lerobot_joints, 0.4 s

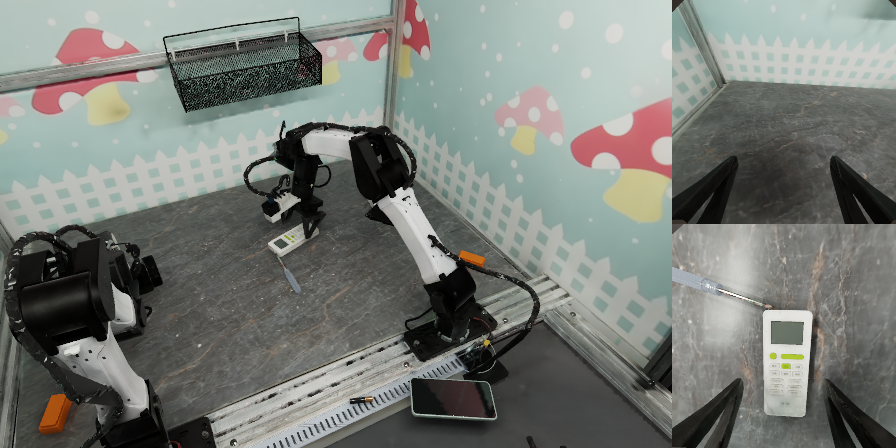R joints 17 139 124 -77 -17 -93, 426 -120 47, -12 26 -96, 94 35 -3, 81. L joints -3 89 21 50 -3 -4, 393 296 95, 95 2 -32, 3 -100 4, 93. Camera -416 156 759, 71 -33 -63, -43 -90 -1
{"right_j1.pos": 17.0, "right_j2.pos": 139.0, "right_j3.pos": 123.8, "right_j4.pos": -76.7, "right_j5.pos": -17.1, "right_j6.pos": -93.3, "right_grip.pos": 87, "left_j1.pos": -3.0, "left_j2.pos": 89.3, "left_j3.pos": 21.3, "left_j4.pos": 50.0, "left_j5.pos": -3.5, "left_j6.pos": -3.7, "left_grip.pos": 100}

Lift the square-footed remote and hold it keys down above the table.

{"right_j1.pos": 17.0, "right_j2.pos": 140.0, "right_j3.pos": 118.6, "right_j4.pos": -69.8, "right_j5.pos": -17.2, "right_j6.pos": -92.3, "right_grip.pos": 86, "left_j1.pos": -3.0, "left_j2.pos": 89.3, "left_j3.pos": 21.3, "left_j4.pos": 50.0, "left_j5.pos": -3.5, "left_j6.pos": -3.7, "left_grip.pos": 100}
